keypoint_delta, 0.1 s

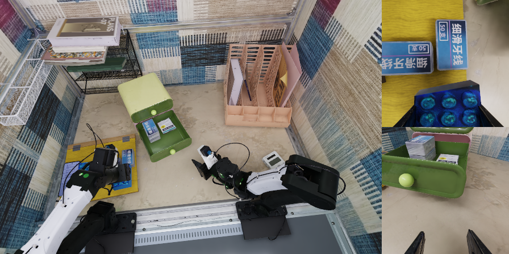R 16 801 369, -66 32 68, 72 0 69, 50. L -312 806 306, 2 89 45, 98 -10 15, 66. Camera 901, -2 84 55, 100 2 0

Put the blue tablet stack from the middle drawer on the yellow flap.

R500500500497500497503500503 L501505501457504496537495507
